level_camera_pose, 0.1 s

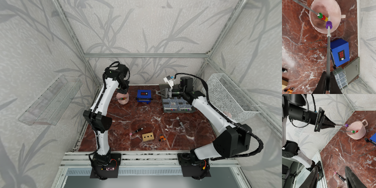R 115 481 404, -96 23 18, 29 71 64, 43. L -121 536 475, 10 92 37, 28 -39 88, 5. Camera 798, -1 77 63, 100 1 0
R529620351404523518529571564043 L470634369510592537528461588005

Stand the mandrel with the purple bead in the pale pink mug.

R529620351404523518529571564044 L468639371516594531525466591000
